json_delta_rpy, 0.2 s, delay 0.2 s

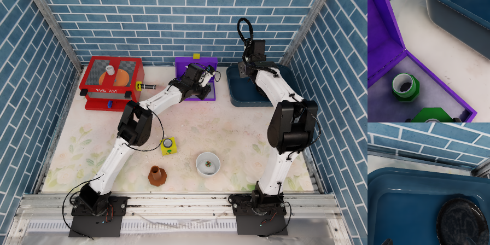R 558 -321 193, 73 -26 -63, -3 -93 36, 57. L 536 -133 69, 53 -57 -63, -73 -69 0, 33. Camera -118 -8 833, 51 -1 -86, -1 -100 1

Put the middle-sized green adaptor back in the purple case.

{"right": {"position": {"x": -0.1, "y": 0.2, "z": 0.4}}, "left": {"position": {"x": -0.7, "y": -0.2, "z": -4.7}, "grip": 0.00}}
